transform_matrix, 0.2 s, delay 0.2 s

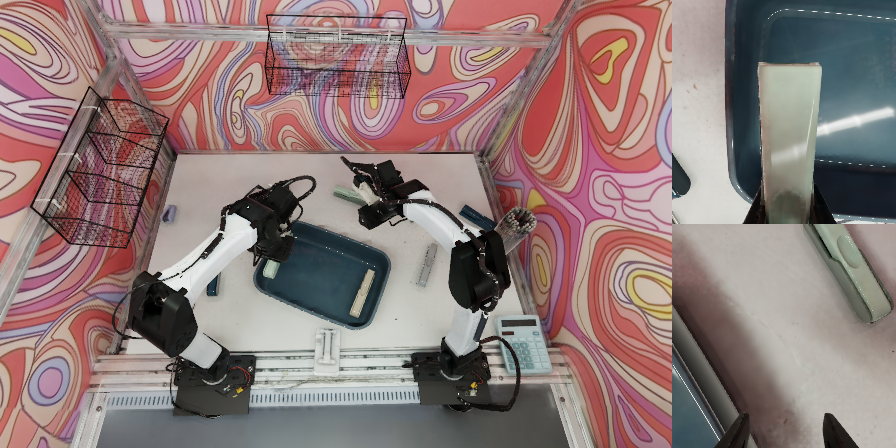R 395 -103 113, 31 27 -91, 56 -83 -6, 43. L 259 150 145, 14 -5 -99, -32 -95 0, 25. Camera -156 26 980, 52 -3 -85, -2 -100 3
right matrix: 0.772 0.556 0.309 0.395 0.488 -0.829 0.272 -0.103 0.408 -0.059 -0.911 0.113; gripper: 0.043
left matrix: 0.938 -0.317 0.142 0.259 -0.313 -0.948 -0.052 0.150 0.152 0.004 -0.988 0.145; gripper: 0.025

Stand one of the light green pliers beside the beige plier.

right matrix: 0.606 0.730 0.314 0.443 0.608 -0.681 0.409 -0.096 0.513 -0.057 -0.857 0.115; gripper: 0.044
left matrix: 0.935 -0.321 0.152 0.253 -0.318 -0.947 -0.043 0.095 0.158 -0.008 -0.987 0.144; gripper: 0.009
